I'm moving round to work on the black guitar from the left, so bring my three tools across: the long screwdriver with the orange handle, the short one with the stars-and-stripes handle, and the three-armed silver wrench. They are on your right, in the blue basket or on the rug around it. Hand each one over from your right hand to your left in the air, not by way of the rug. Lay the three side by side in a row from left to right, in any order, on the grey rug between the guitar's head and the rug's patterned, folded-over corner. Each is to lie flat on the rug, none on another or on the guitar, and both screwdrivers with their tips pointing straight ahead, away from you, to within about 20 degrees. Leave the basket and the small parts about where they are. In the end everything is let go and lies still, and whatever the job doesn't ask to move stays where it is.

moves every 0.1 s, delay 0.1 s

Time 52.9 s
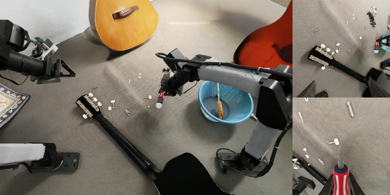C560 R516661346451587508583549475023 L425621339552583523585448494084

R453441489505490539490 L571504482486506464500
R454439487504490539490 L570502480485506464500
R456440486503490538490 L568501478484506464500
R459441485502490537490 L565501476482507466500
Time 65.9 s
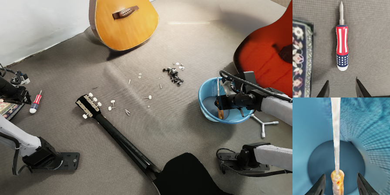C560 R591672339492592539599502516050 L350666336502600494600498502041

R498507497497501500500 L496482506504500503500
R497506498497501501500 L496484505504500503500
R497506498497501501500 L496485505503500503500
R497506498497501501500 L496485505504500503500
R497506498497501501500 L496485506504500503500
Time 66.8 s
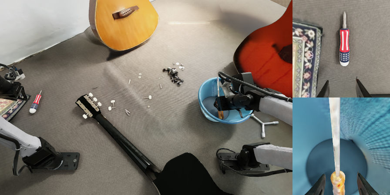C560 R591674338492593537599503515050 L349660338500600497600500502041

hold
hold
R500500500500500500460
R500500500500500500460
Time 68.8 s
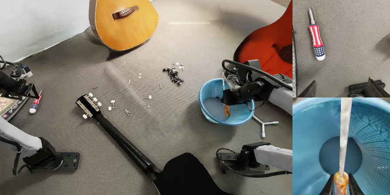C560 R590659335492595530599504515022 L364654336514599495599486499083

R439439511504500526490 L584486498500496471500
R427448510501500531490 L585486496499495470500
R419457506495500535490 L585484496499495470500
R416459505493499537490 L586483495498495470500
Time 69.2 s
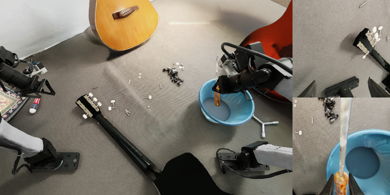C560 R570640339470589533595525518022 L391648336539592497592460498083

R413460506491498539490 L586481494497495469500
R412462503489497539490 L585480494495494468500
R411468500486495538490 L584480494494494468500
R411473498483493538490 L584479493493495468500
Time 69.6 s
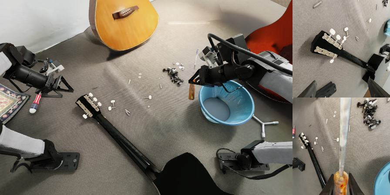C560 R543633343439575527579558518022 L416642335561579498579439496083

R412478497481490536490 L583477491491495468500
R414483495479488535490 L582476488489495468500
R417489493477486532490 L580476485486496469500
R419493491476484530490 L577479481481497470500
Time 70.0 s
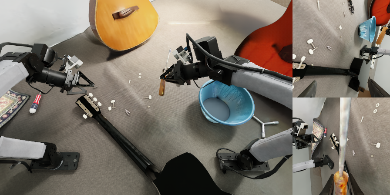C560 R513631346414549513550585515022 L443636337581559504559420487083

R430496491477485524490 L571485478477498473500
R440495492479485520490 L565494477472499478500
R458489494484488515490 L557505478470499484500
R471486496488491512490 L552514482471499489500
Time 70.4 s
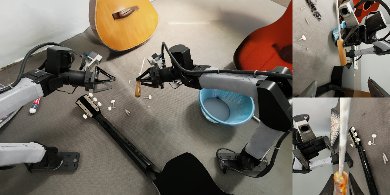C560 R489635345404526493526597502022 L469626335595531503531407481083

R484483496493494508490 L543524489473498494500
R491483498497496505490 L536531495476498498500
R495483499500497504490 L524531498480497501500
R496482501502497504490 L517527499485497502500
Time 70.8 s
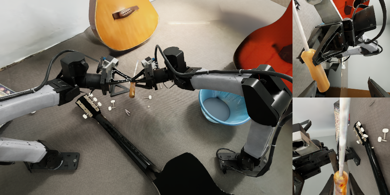C560 R485636344403520487521598493022 L484625333598518498518402493083

R493481498503497504490 L513526495488499503500
R490481497504498504490 L511526492490501504500
R488480496505498505490 L509526491492502504500
R488480497505498505490 L509525491493502504500
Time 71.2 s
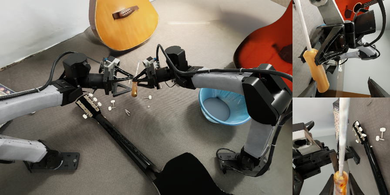C560 R487636345403520486521597491022 L485625334599517501517401499083

R488480497505498505490 L509525491493503504500
R488480497505498505490 L508525491493503504500
R488480497505498505490 L508525491493503503500
R488479497505498505490 L508524490494503503500
R488479497505498505490 L508525490494503504500
R488479496505498505490 L508525490494503504500
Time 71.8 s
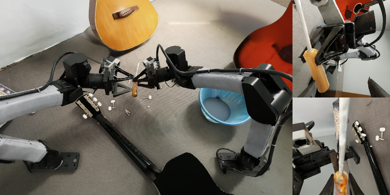C560 R487636345403520486522597491022 L485625334599517501517401499083

R488479497505499505490 L505524490494503504500
R488479496505498505490 L502523490494503504500
R488479496505498505490 L494522490494503504500
R488478497505499505490 L487520491494503503500
R489477498505499505490 L481517491495503503500
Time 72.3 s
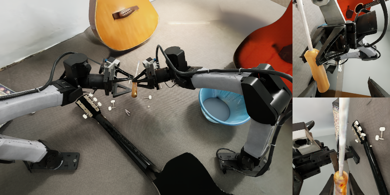C560 R486637344403520485522597491022 L485626334598518500518402502083

R492478501505499505490 L479511492497503501500
R497484504504500503490 L486508492
R501492504 L495510491499503500500
R502497503 L507514491498503501500
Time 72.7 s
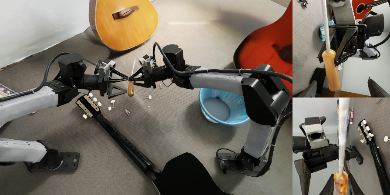C560 R483632343403517485518598495022 L480627333598519500519402503083

R502498502 L515516492498503501500
R501498501 L518518494497502502500
R501498501 L519522497495501503500
R501498501 L514518501495499503500
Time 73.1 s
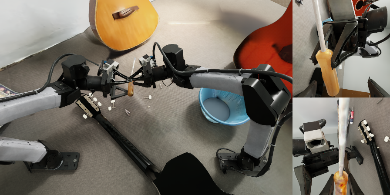C560 R483632343403517485518598495022 L484627331598518498518402501083

L511514502496499502500
L507510503497499501500
L506509502
L504508502
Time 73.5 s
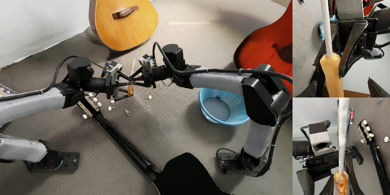C560 R483632343403517485518598495022 L486629331598519498519402502083

L504508501497500501500
L504508501
L504508501
L503507501
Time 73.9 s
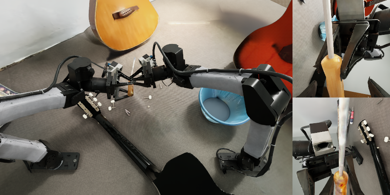C560 R483632343403517485518598496022 L487630331598519498519402503083

L502504500
hold
hold
hold
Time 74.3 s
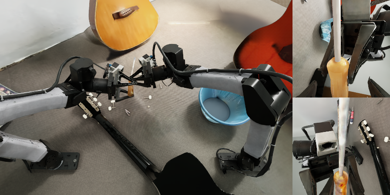C560 R483632343403517485518598496022 L488631331598520498520402505083

hold
L500501500500500500460
L500500500500500500460
L499501500500500500460
L499500500500500500460
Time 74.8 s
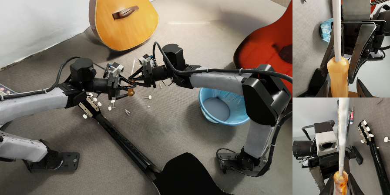C560 R483632344403517485518598496022 L488631332598520498520402505038

L499501500500500500468
R499502499 L499499499500501500478
R499502499 L499499499500501500478
R499502499 L499499499501501500478
R500501499
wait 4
L500499498
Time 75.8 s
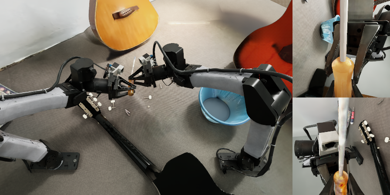C560 R483631344403517485518598496022 L488632332598520498520402505023

hold
hold
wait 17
R500501499499500500521
R500501499499500500521
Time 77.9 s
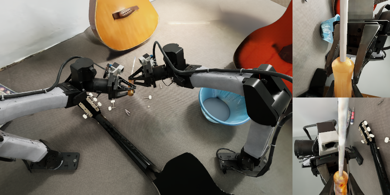C560 R483631344403517485518598496023 L488632331598520497520402504023

R508500501500500500517 L495499501
R516498502 L490498503
R534495502502502498500 L477499502499498503490
R547493502504503496500 L464502503499497505490
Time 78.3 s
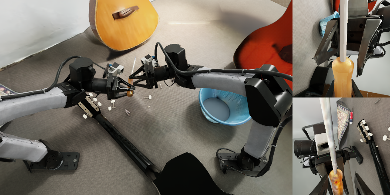C560 R487632344403518486519598493042 L486631330598520495520402504023

R562492500506506493500 L448506503501498509490
R571491498509507491500 L438510501503499513490
R576493495511509489500 L432511502507501516490
R576494496514509487500 L433505507516504517490
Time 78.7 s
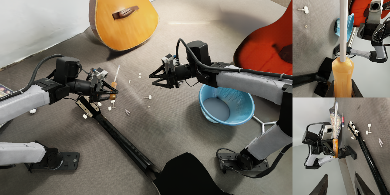C560 R505630343404527493528595488042 L469635328594533495533408518023

R576498495514509484500 L433505510521507519490
R576501497514509482500 L432513512523509522490
R576503496514508480500 L428525514520510526490
R576505496513508478500 L424532511516509530490
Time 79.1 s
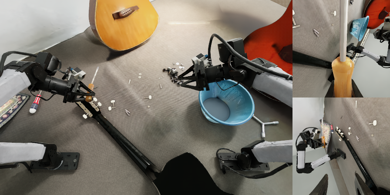C560 R537627338412546508545588485042 L443636327584554495554418518023

R576505495513506477500 L421534509513509532490
R576502497513504476500 L418534505508509533490
R576500496512502475500 L415534502504508534490
R576500495511501474500 L414535499501507535490
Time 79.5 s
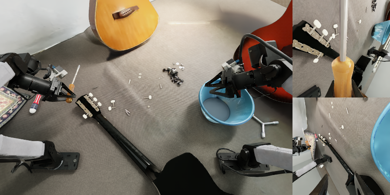C560 R564630332427566518562575476042 L419643329566575500575434507023

R577505492509499473500 L413534496499506535490
R578508489506498472500 L412532495496505535490
R579513486503496472500 L413533495495504534490
R580515483500495472500 L414534494495503533490
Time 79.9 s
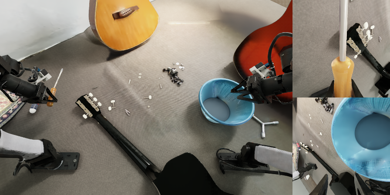C560 R589633326447582523576558469042 L394652329539592502592461503023

R579521481496494472500 L423540492493502530490
R577526478492494473500 L433547487491501526490
R574534476487494475500 L453556482488500519490
R572542472483494478500 L466560480488499514490
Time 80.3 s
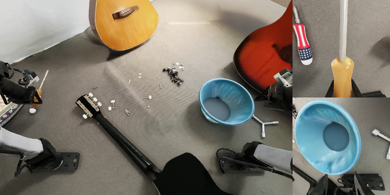C560 R614638319472594522587534464042 L371661332510599507599490501023

R563553473481494482500 L479555481488499509490
R554559473481494485500 L487550481489498505490
R539557476483494490500 L492539483490498503490
R528552479485495493500 L495531483491498502490
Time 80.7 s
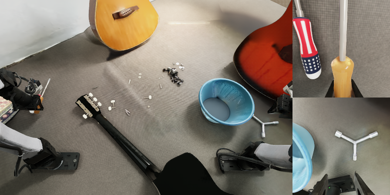C560 R633654313493599510591511461042 L364676331501600504600499500023

R515540485489495497500 L496523485492498502490
R506531489491496500500 L497518486492497501490
R502520493493496502500 L497515486492497501490
R501513495495497502500 L497514486493497501490
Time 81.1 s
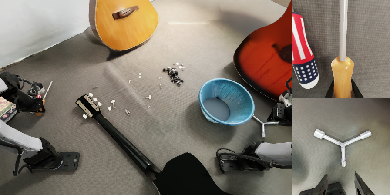C560 R638665310498600502593502462042 L364680331501600503600499499023

R501509496496497502500 L497513486493497501490
R500508496496497503500 L497512486493497501490
R501507497496497503500 L497512486493497501490
R500507497496498503500 L498510489494497501490
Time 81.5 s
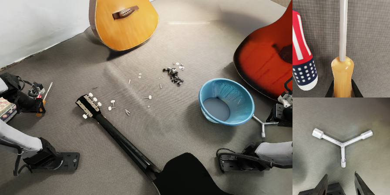C560 R639666309498600501593502463042 L364681330501600501600499499023

R500505498497498502500 L498506493496498501490
R501502499 L498502497
hold
hold
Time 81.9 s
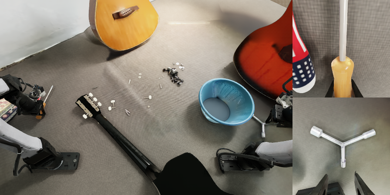C560 R639667309496600498593503464042 L363683327500600497600500501023

hold
hold
hold
R501503500 L501500500500500500517
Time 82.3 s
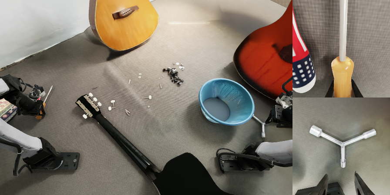C560 R639668309496600498594503465042 L363683327500600497600500501023

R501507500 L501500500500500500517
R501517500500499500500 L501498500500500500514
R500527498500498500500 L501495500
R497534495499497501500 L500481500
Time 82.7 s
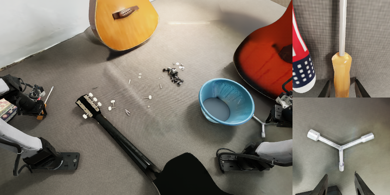C560 R640670310497600500594502465042 L363683327500600497600500502038

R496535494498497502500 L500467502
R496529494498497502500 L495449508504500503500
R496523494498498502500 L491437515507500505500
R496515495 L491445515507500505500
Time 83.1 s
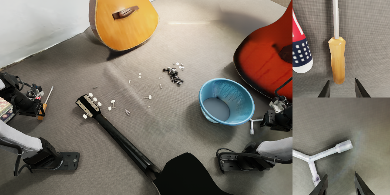C560 R640680309497600499595503467042 L365675324504600491600496502038

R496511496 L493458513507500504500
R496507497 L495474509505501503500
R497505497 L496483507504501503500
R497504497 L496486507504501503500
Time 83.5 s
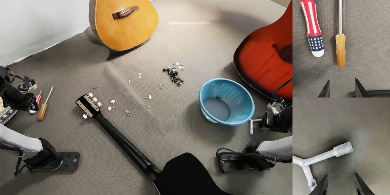C560 R640682309497600499595503468042 L364665326502600494600498502038

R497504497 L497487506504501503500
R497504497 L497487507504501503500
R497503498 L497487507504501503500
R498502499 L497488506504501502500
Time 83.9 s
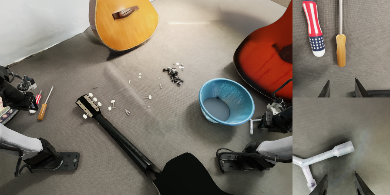C560 R640683308496600498595503468042 L364664327501600495600499502038

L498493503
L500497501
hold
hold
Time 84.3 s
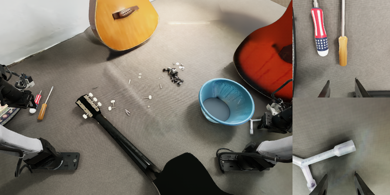C560 R639683308496600498595503468042 L363662328500600497600500502038

R500494500500503500500
R500488500500505500500
R500479504501514499500
R503469509502522498500
R508466518504531495500
R508469523504537494500
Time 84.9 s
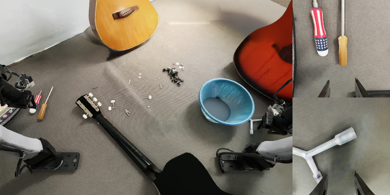C560 R637680306492600495590505456042 L363662328500600497600500502038

R504475523503541495500
R503478523503544496500
R503484523503546496500
R502490522503547496500
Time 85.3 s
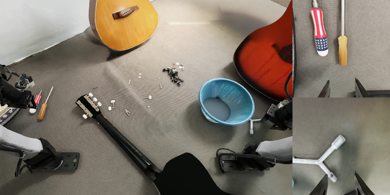C560 R637675311494600497572502431042 L363662328500600497600500502038

R500498521502546498500
R500502521501545498500
R502508520502538498500
R503512518502532498500
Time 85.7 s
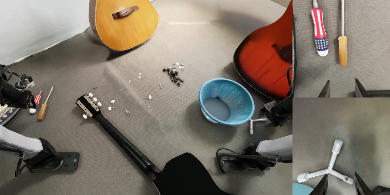C560 R635676316495600498533500406042 L363662328500600497600500502038

R502515512502522498500
R499518505500514500500
R497514500499508501500
R497510499499504501500
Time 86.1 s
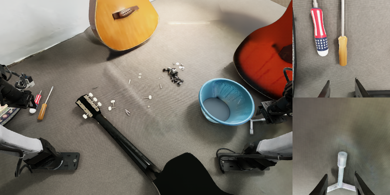C560 R637682319497600501513501401042 L363662328500600497600500502038

R498504501
R498501501
R498500501
R499500501
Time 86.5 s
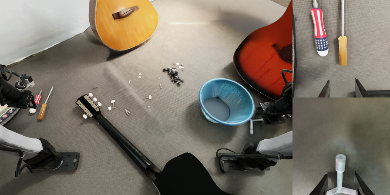C560 R636684319497600500511500401042 L363662328500600497600500502038

R499500502
R499500502
R499500502
hold
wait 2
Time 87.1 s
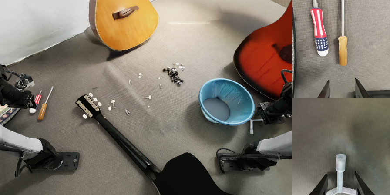C560 R636684319497600500510500401042 L363662328500600497600500502038

hold
R500499501500500500460
R500499501500500500460
R500499501501500500484
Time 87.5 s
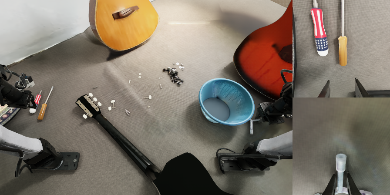C560 R636684319497600500510500401015 L363662328500600497600500502038

R500499500500500500488
R500499500500500500488
R500499500500500500488
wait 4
R503493499 L503499500500500499540
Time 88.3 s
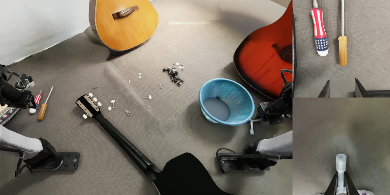C560 R636684319497600500510500401013 L363662328500600497600500502038

R506488497 L506498500500500498540
R516472494 L513496500500500495523
R526458494503500497490 L519494500501499493506
R534439495506498495490 L528491502502499490500
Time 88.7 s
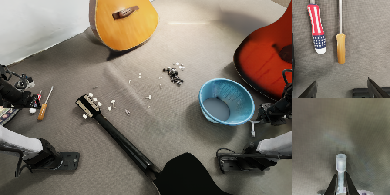C560 R636681316493600496508496400013 L365661326502600495600498501082

R536427495506497495490 L535489503502499487500
R528422498508494495490 L538488504502498485500
R519422503510492494490 L540489505503498484500
R501430512515488495490 L540489505503497484500
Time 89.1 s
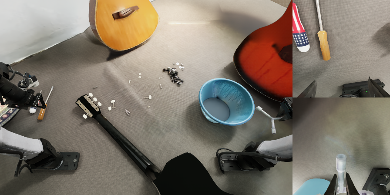C560 R644659313493600497508498400013 L374657325513599494599487501083

R488436519519484496490 L541488504502497483500
R469448528525479498490 L542487503502497483500
R456455536530474500490 L542487504502497483500
R443461542533471502490 L542487504502497483500
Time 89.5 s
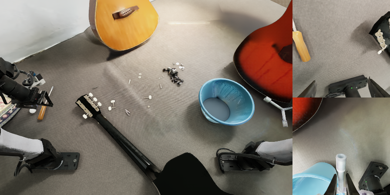C560 R640642318496599513523513403013 L386654325527596495596473501083

R436465543533471504490 L542487503501497482500
R429471544533470506490 L543487502501497482500
R423476541531470509490 L543486502501497482500
R418479537529471511490 L544486501500497482500
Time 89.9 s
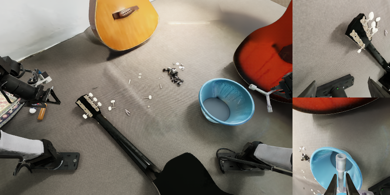C560 R621632333487589543551543425013 L397650325541591496591459500083

R416480533527472512490 L544487499499497481500
R414482528526473513490 L544488498498497481500
R414483523524473514490 L544488497497497480500
R414487516522473515490 L545489495496497480500
